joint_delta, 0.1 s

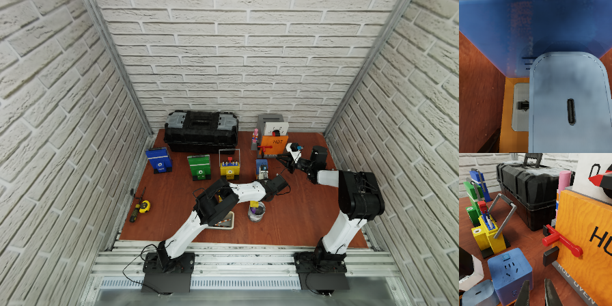R joints -3 106 52 30 -58 -23, 442 -187 145, 53 82 -23, 84 -54 1, 13. L joints -58 136 97 -25 -35 -48, 357 -102 16, 66 -2 -75, -3 -100 -1, 56. Camera -117 68 885, 62 0 -78, 0 -100 1

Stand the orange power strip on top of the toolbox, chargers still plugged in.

R497500500500500500499 L501497502497501496459
